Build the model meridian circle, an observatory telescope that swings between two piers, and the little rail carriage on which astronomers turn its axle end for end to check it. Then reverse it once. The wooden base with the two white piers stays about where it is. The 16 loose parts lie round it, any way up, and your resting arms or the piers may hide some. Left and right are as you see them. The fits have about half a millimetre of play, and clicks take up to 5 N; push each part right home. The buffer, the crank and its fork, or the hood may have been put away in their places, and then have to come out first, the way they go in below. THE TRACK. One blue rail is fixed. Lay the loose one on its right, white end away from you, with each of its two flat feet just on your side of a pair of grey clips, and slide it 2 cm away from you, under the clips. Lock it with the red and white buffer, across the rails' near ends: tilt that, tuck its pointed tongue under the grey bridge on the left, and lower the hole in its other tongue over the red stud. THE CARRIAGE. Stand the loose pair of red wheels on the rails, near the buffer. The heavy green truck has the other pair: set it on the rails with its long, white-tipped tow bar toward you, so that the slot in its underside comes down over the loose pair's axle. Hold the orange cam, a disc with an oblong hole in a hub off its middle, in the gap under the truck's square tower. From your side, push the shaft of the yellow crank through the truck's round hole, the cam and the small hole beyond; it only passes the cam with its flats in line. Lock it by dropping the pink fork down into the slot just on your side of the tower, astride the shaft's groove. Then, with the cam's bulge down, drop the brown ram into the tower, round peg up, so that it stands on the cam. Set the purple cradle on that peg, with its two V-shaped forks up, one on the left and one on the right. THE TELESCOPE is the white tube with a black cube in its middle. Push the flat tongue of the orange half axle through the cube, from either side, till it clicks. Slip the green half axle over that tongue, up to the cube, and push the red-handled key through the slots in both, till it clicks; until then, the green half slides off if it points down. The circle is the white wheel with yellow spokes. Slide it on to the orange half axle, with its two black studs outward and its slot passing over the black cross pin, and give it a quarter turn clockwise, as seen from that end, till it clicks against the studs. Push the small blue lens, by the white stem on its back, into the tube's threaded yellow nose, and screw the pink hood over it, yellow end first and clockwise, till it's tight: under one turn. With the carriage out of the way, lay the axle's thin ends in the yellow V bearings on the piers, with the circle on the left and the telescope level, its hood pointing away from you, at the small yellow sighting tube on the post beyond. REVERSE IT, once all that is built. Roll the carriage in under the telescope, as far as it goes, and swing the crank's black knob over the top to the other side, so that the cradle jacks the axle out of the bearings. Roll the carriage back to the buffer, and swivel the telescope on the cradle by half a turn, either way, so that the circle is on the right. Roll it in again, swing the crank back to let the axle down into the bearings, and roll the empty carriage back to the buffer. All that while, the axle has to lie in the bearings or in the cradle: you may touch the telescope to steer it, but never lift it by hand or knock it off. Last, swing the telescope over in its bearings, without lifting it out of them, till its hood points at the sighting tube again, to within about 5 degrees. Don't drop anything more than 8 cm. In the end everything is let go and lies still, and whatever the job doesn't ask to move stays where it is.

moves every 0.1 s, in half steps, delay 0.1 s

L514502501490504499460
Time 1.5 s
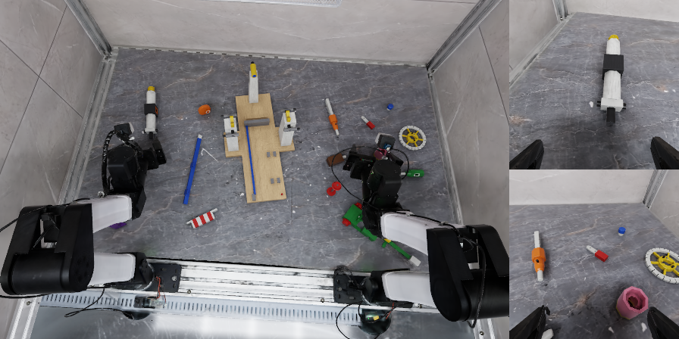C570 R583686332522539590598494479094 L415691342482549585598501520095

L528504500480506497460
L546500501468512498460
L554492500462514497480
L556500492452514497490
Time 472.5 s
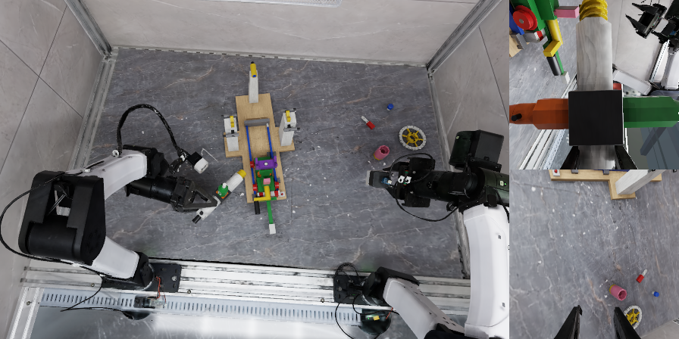C570 R574658301465585540509461591031 L477672289595516474516401499026

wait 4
R505508514498506502500
R510516529498510506500
R517526545495516510500
R522532555495522512500
R524536562495526514500
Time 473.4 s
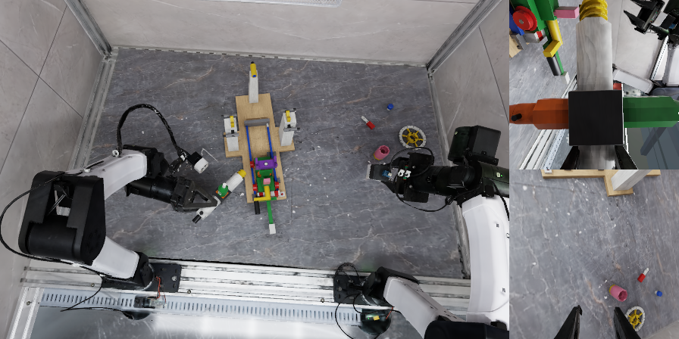C570 R576661305464585539514463592031 L477672289595516474516401499026

R525536568495528514500
R527536570495530514500
R527536574495530514500
R529530576497532514500
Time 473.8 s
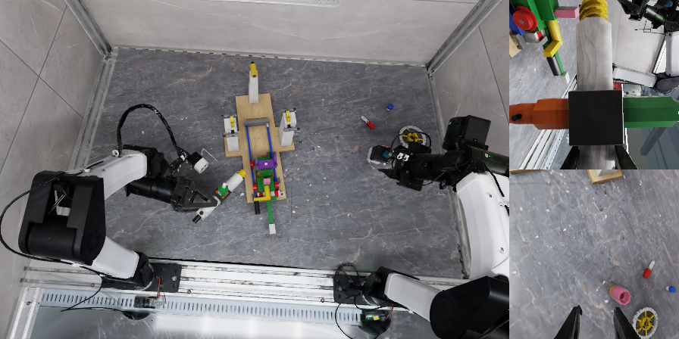C570 R580668314464585539528470591031 L477672289595516474516401499026

R530524580499532514500
R532520584499532514500
R532518584499532516500
R532524582499532516500
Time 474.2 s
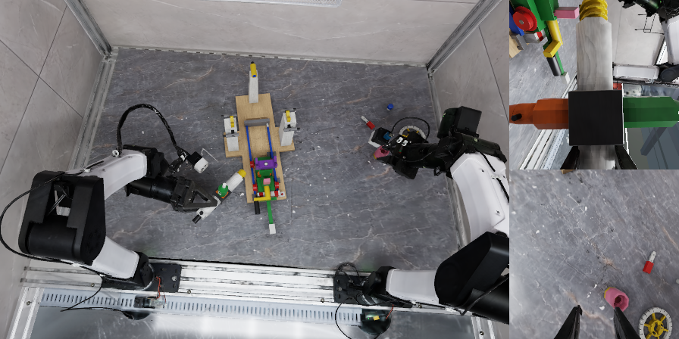C570 R584675325463584540543477587031 L477672289595516474516401498026

R530528578499530516500
R529530576499530516500
R530530578497530516500
R532530580497532514500
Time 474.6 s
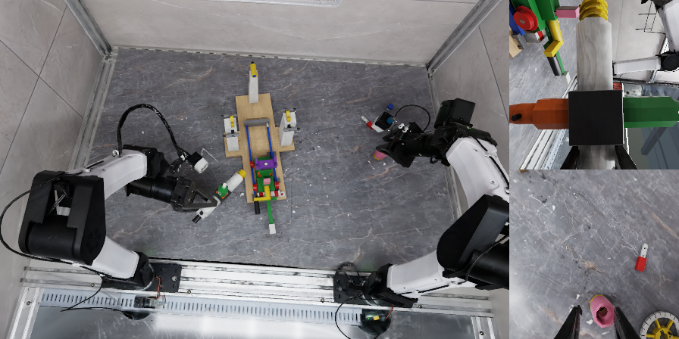C570 R589683336463583542557485581031 L477672289595517473517401498026

R530528578497530514500
R520516557501522510500
R520512551501522510500
R519510547501520510500
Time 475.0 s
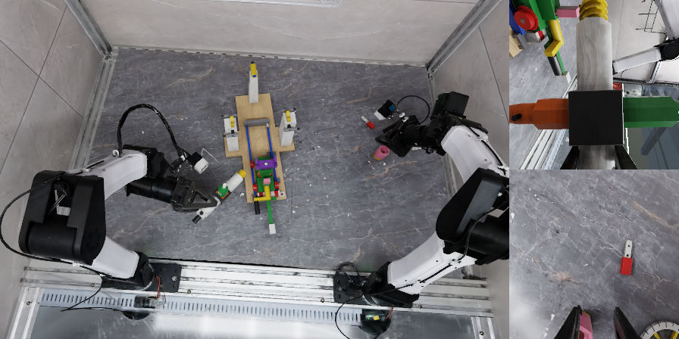C570 R593689345463582543568491573031 L477672289595517473517401498026

R519510549501518510500
R517512543501516508500
R512510535498514506500
R510504533500512506500
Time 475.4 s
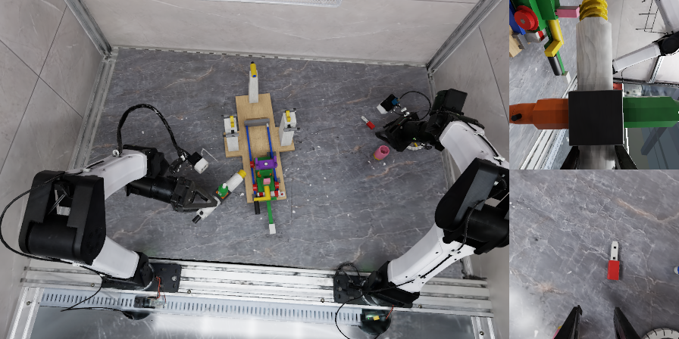C570 R595692350464581545574496567031 L477672289595517473517401498026

R510502529502510504500
R510502525502508504500
R508504526500508504500
R510504527500508504500
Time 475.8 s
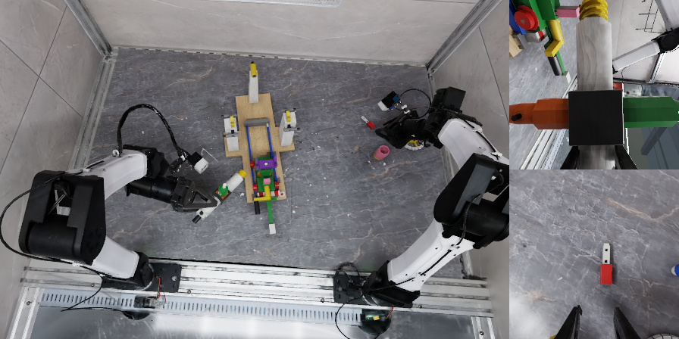C570 R596694353464581546577498564031 L477672289595517473517401498026

R510502523500508504500
R505500518502506502500
R505496514
R505496512
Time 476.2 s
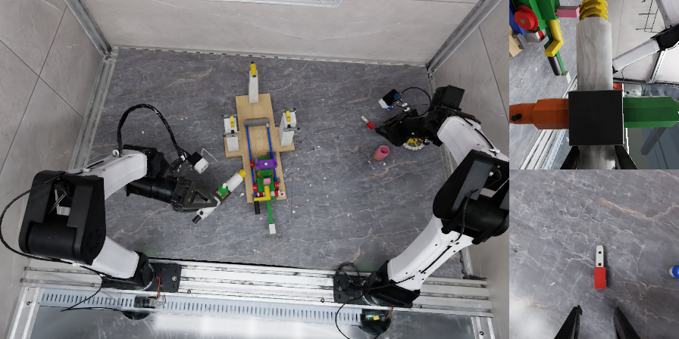C570 R597695355464581546578500562031 L477672289595517473517401498026

R503496510
R503496510
R503496510
R503498508
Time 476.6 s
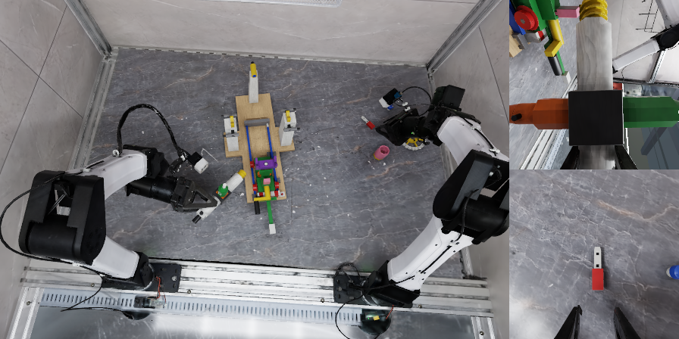C570 R597694356464581547579499561031 L477672289595517473517401498026

R500498506
hold
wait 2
R491514509
R485526515
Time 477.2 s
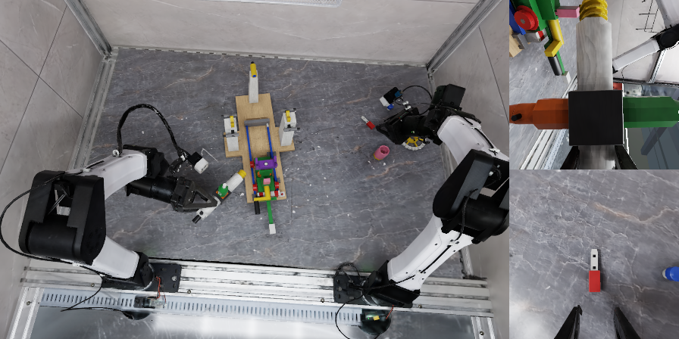C570 R598694357465580548579499561031 L477672289595517473517401498026

R483526515
R483524515
R481520515
R485518515
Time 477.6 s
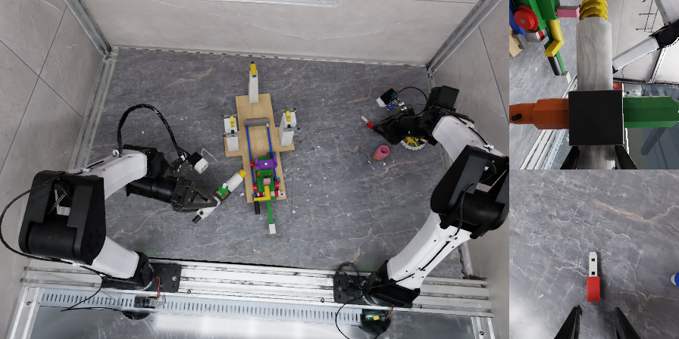C570 R597698359464580548580500561031 L477672289595517473517401498026

R487520513500500500500
R491514509
R491510509
R489510511
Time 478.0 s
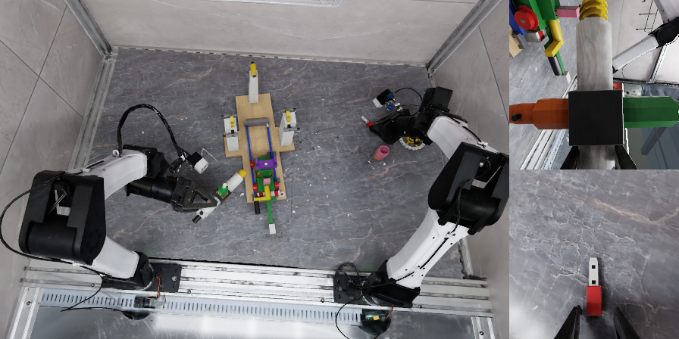C570 R596701360464580548580501560031 L477672289595517473517401498026

R487510511
R487512509
R488510507
R492506507
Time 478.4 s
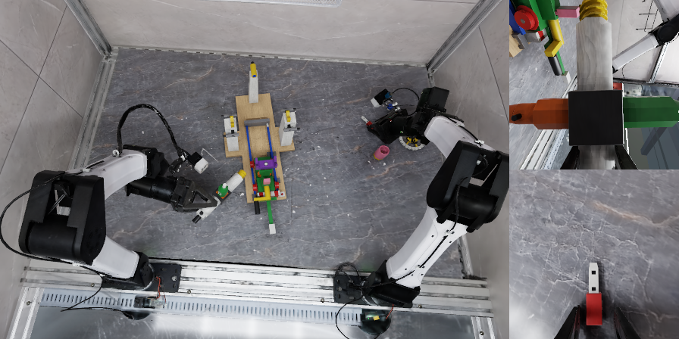C570 R595703361463580548580501560031 L477672289595517473517401498026

R494502504
R494502502
R494502502
R494502500500498496468
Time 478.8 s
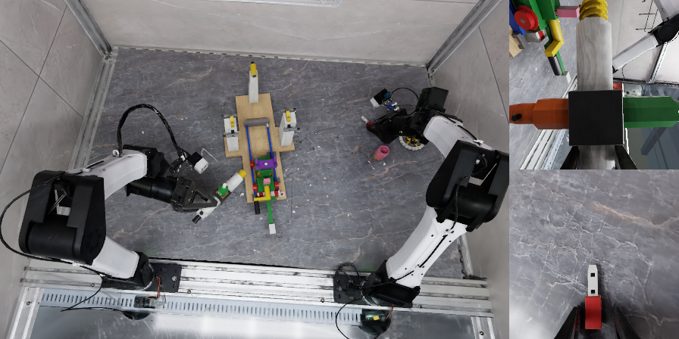C570 R595703362463580548580500560031 L477672289595517473517401498026

R494502500498498496468
R498502500498500498488
R504502500500500498488
R506504496498500498488
